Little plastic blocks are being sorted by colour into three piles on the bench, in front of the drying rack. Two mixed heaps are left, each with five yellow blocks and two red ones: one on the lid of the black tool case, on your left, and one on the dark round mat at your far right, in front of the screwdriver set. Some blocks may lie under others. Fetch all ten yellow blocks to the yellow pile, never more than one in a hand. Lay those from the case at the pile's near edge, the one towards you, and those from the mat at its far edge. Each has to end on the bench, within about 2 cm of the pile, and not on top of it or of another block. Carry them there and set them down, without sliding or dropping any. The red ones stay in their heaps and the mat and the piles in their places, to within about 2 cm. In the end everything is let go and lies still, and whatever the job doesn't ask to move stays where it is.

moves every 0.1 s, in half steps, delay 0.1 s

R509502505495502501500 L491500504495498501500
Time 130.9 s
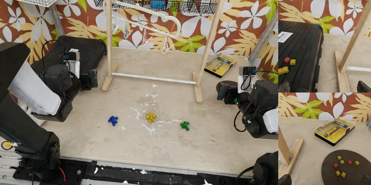C546 R599614375509522597599493493091 L451610387512516598599491489091

R517502510490504501500 L480498507490498501500
R523506516477506503480 L473494510476496505481
R526504519467508506480 L470488515465494505481
R524514518457508507480 L474494513454496508480
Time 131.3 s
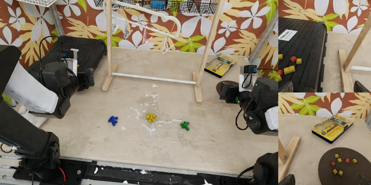C546 R601614377511527596599493491076 L448608388509521597599491493077

R522534510448510510490 L473516507440494508489
R522554501440512512486 L470540497431494509485
R522560494439512514490 L471544490429494508490
R526556494441514515485 L468536487432494507486
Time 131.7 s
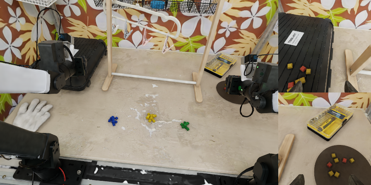C546 R604613381513545589599494489055 L444603392504539592600493498055

R526556494441516515490 L468530487433494505490
R525556493439516514485 L468528487433492505485
R524552491441514515490 L468526484434492504490
R527546490441516515485 L467522481435492502486
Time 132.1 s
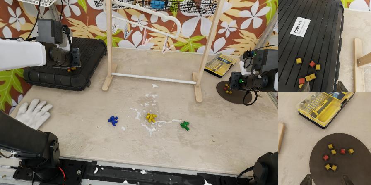C546 R607618384513566574599497485036 L439602395500563578600495504036

R526544487444516514490 L465518480436492503490
R517536482456512512495 L475520474451494502495
R514532480459510511500 L477518471455496502500
R512528479464510511500 L477518471458496501500
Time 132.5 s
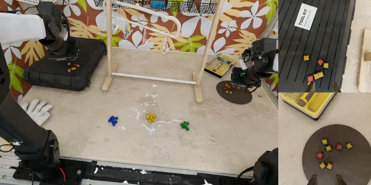C546 R611622386513581557598499479024 L436603396498580561600496508024

R515522490466510511500 L473508482460494502500
R511518488472508509500 L478504485468496503500
R510516487474506508500 L480506482474496501500
R510514490477506508500 L480508479476496502500
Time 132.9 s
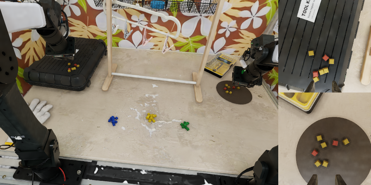C546 R613624386512588546597499476024 L433603396497588548599497510024

R513512494480504507500 L476506486478496502500
R510510494485504505500 L481502489483498502500
R504510489488502505500 L486502488487500502500
R500508488491502504500 L492500486492500502500
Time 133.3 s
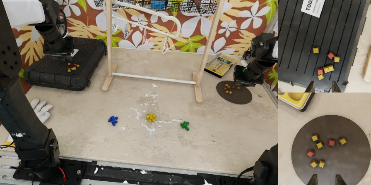C546 R615625387511591540597499474024 L431604396497591542599498512024

R499506493494502503500 L493500489492500502500
R500504496494502503500 L493500492495500501500
R500504496495502501500 L493500492495500501500
R502504497 L494500494
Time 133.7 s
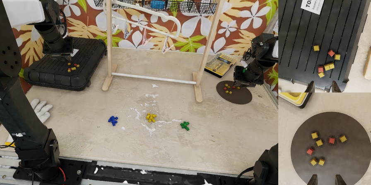C546 R615625386511592538597500474024 L431604395497592540599498512024

R502504497 L495500497
hold
hold
hold
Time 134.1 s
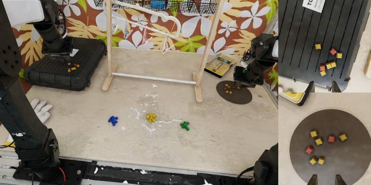C546 R615626385510593536596500474024 L430604395496592539599499512024

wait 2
L500500509502494501500
L497502517502490501500
L492512530504480500500
L492518539507474499500
L492516534507474499500
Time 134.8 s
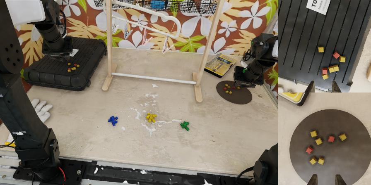C546 R615626385510593536596500474024 L429605396494592538599500515024

L492512534509476500500
L495506534509478500500
L497504533509480500500
L501504531509482500500
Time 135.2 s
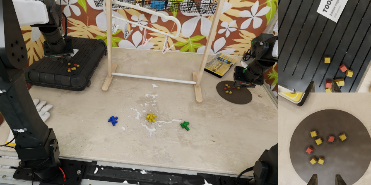C546 R615626385510593536596500473024 L426609400489592537596501528024

L504504525509484500500
L502502524509484500500
L501500526507484499500
L500500528507486499500
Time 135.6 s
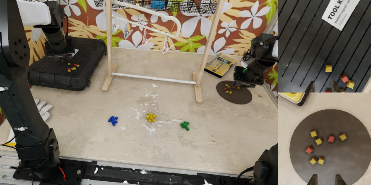C546 R615626385510593536596500473024 L425610403485591538594500535024

L503498523507490499500
L506498513504494500500
L508498509504496500500
L509498508
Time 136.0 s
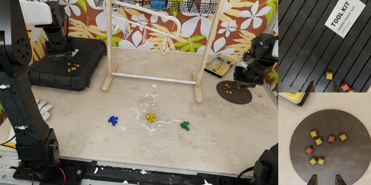C546 R615626385510593536596500473024 L424610405484591538592500539024

L509498508
L509498508
L508498507
L504500505
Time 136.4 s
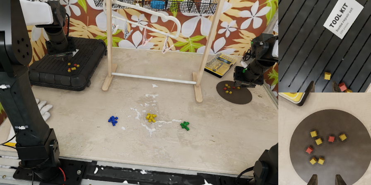C546 R615626385510593536596500473024 L425610405483591539592500540024

hold
hold
hold
hold
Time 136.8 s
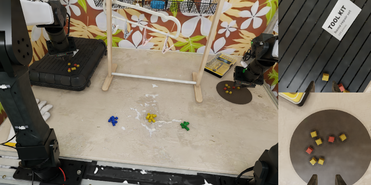C546 R615626385510593537596500473024 L425610406483590540592499540024

hold
L501512498
L503520499
L503522499
L503528495
L502530492
L502524492
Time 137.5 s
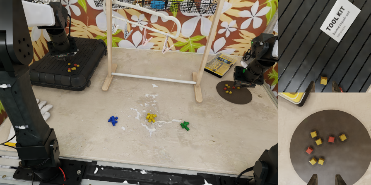C546 R615626385510592537596500473024 L425611407483590541592499540024

L502520492
L501516494
L500514491
L500514491
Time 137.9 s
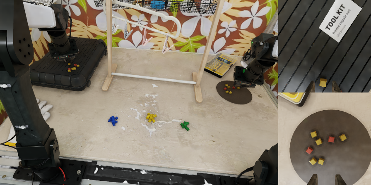C546 R615626385510592537596500473024 L426613407483590541592499540024

L500514491
L500514491
L501512494
L499512497
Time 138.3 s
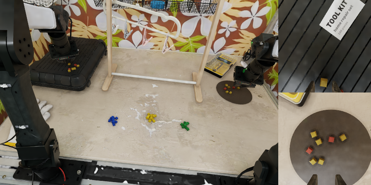C546 R615626385510592537596500473024 L426614406483590540592499540024

L500510500
L499508502
L500508500
L500504500
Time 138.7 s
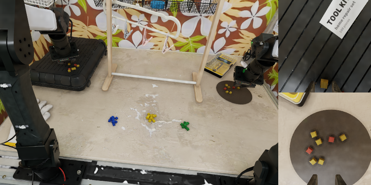C546 R615626385510592537596500473024 L426616406483590540592499540024

hold
hold
hold
L500502500500500500481
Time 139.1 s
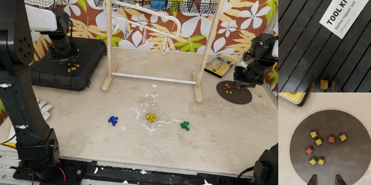C546 R615626385510592537596500473024 L426616406483590540592499540024

L500500500500500500481
R498500508496496502500 L500492500500500500493
R498502515492490502500 L499484502
R499510527485482503500 L499468506
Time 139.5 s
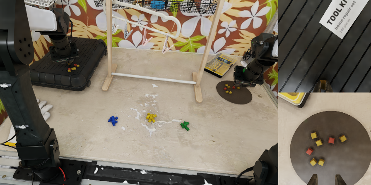C546 R615625387510592537597500474024 L426616406483590540592499540008

R496518528477474503500 L499454511
R491528525470468504500 L499434511
R483532518468466505500 L498428503
R481532512466464504500 L512432479498506499500
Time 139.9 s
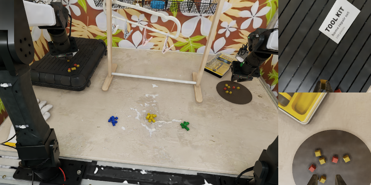C546 R616626395507594533598499482024 L426611408483590541592499540008

R481530510464464503500 L524436458496512500500
R482524503467468502500 L542448439497524501500
R480520495468472503500 L553448431503536499500
R477514480475480504500 L563460426503540499500
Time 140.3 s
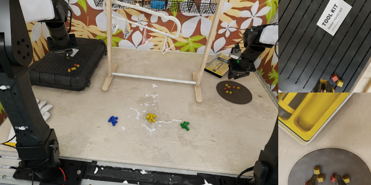C546 R617630404503597522600498497024 L429605403485591539594500535008

R476512473479486504500 L568472428504540498500
R480510470485490503500 L574482431502538497500
R482508476487492502500 L554484450504528498500
R481508480489494503500 L553482456505526499500
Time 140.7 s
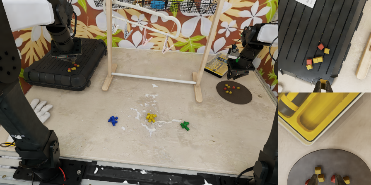C546 R616630403501598518600498502024 L438604393491591540598501520008

R483508481492494502500 L556484454506526497500
R486506485492494502500 L569490443505532496500
R492506491495496501500 L552484458506524497500
R496506491 L552486461507524495500
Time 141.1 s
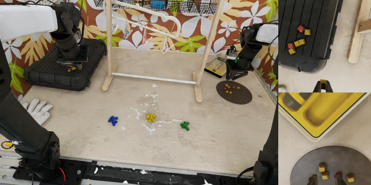C546 R614630402501599515600499504024 L446605385495591540600502508008

R499504497 L558494459506526497500
R501504498 L569502447506530497500
L553494463506524497500
L551496467507522495500
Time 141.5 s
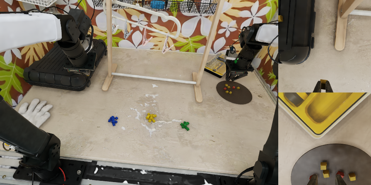C546 R614631401500599513600499505024 L457607376502592540600501493008

L556500467507524495500
L568510454506528494500
L551502467507522495500
L551500471507520495500
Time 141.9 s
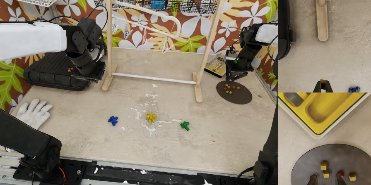C546 R614631401500599513600499505024 L466611369507592539598501480008

L557504473508520493500
L570512462508524493500
L550504473506518494500
L550502478508516493500
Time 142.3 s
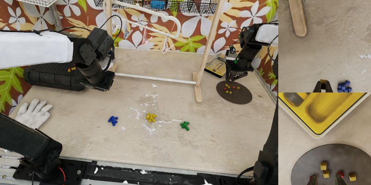C546 R614631401500599513600499505024 L475615362513592537594501467008

L558502480508518493500
L572514467506522494500
L552508477506516494500
L552510481506516494500
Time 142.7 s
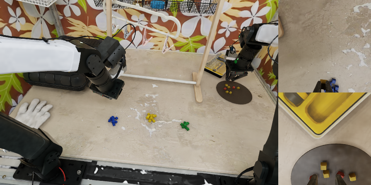C546 R614631401500599513600499505024 L483618358517591537590500457007

L558514480505516496500
L572520470505522496500
L556514479502516497500
L554510482503516495500
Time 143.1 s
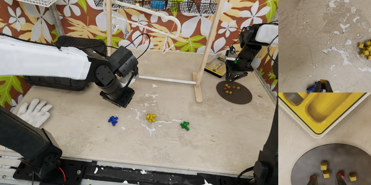C546 R614631401500599513600499505024 L494622352523591535584500445007

L563506483503518495500
L579508474503524495500
L564502481503518495500
L571490488505518491500
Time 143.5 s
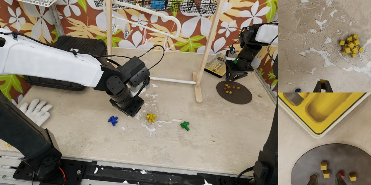C546 R614631401500599513600499505024 L502627346525592531577501436007

L578480492506518490500
L585480488506520490500
L572482490505518491500
L557486493504514493500
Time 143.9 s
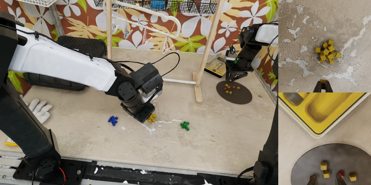C546 R614631401500599513600499505024 L512628343529592528570500429007

L550488496504510493500
L545490498502510492500
L541488500502508492500
L537486503502508492500
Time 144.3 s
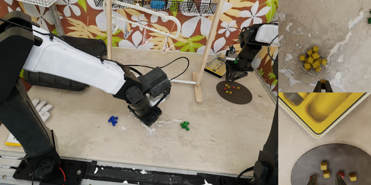C546 R614631401500599513600499505024 L517630341530591527567500425007

L537484500502508492500
L531488502502506492500
L527492501501506494500
L521496503503504495500
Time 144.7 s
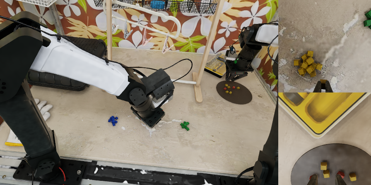C546 R614631401500599513600499505024 L520631341531591527565500424007

L519492504501504494500
L519488504501504494500
L514488503501502494500
L512488502
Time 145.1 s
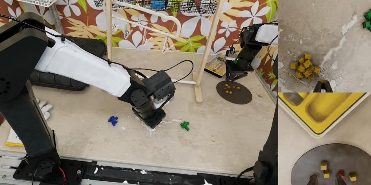C546 R614631401500599513600499505024 L521632341532591527565500424007

L512488502
L511488501
L511490501
L511490501
L511490501
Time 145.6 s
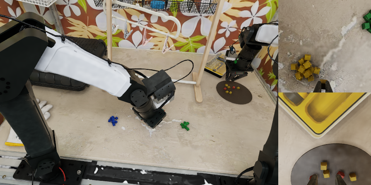C546 R614631401500599513600499505024 L521632341532591527565500424007

L506492501
L504496500
hold
hold
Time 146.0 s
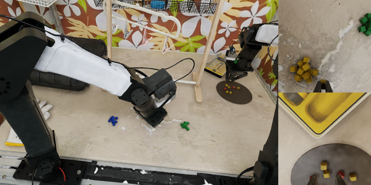C546 R614631401500599513600499505024 L523631341534590527565499424007

hold
R497510501 L501502503502506501500
R497522501 L501506505502510501500
R498526499 L504508505502518501500
R498524503 L503514502500524500500
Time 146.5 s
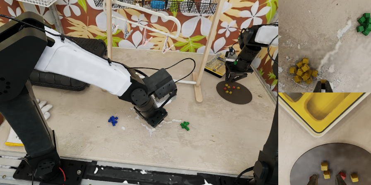C546 R614633400500599512600500505024 L523631341535590527562499421007

R499514506 L502518504500528500500
R498506508 L501522503499530502500
R498502508 L498524499500528504500
R498500508 L498528496500526504500
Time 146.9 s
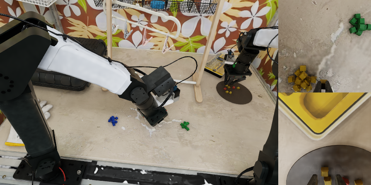C546 R614636399500599511600500505024 L525631342539589523551500414007

R499498506 L499528495498518503500
R499498506 L499530495498512503500
R497500505 L494526494498506503500
R498504503 L491522495
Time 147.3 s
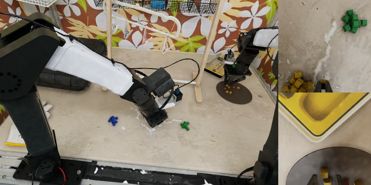C546 R614636400500599512600500505024 L526633341541589519542500409007

R497508501 L489518496
R497510501 L487518495
R498508499 L485522494
R499506502 L487524495
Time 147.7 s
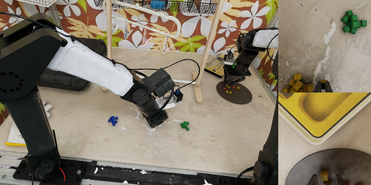C546 R614637400500599513600499506024 L527633341541589520541501409007

R499506502 L490522497
R497504501 L496514500
R498504499 L499508502
L499506502
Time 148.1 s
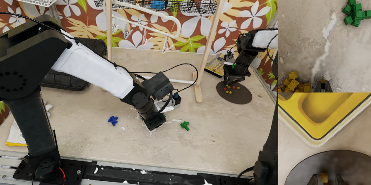C546 R614637400500599513600499506024 L525636340539590518541500409007

L499506502
L496506502
L496504502
L497504501
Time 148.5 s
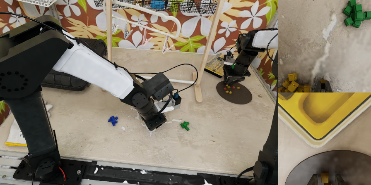C546 R613637400500599513600499506024 L526637340540590518541500409007

L497504501
L496504502
L496504500
L497502501
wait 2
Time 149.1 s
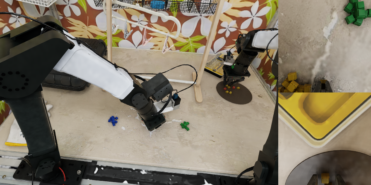C546 R613637400500599513600499505024 L525638340539590518541500409007

hold
R500500500500500500482 L500498500498498499507
R500498500500500500482 L500498500498498499507
R501492503500500500492 L503490502500500500505
R501484505 L503482502
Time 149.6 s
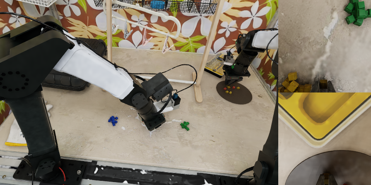C546 R613637400500599513600499505007 L525638341540590518541500409013

R502468508 L507466504
R502450513 L512450507
R502434508 L512430507
R500428500 L507418504
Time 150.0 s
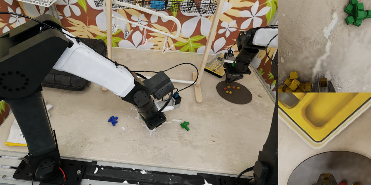C546 R614634402500599514600499505007 L526636341538591517541500409013

R493432473497498501500 L488410505502492497500
R487432451497494501500 L472404509501486498500
R476442429499490502500 L449420517499474502511
R469438420504488500500 L433436521498464503511
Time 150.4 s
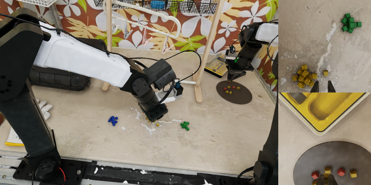C546 R613630400500599512600500505007 L525626341539590518543500410013

R464444422510486499500 L422454524497462505505
R462454433513486498500 L418466527497462505500
R462464442513486498500 L416474526499464506500
R462468446514488499500 L415480523498466508500
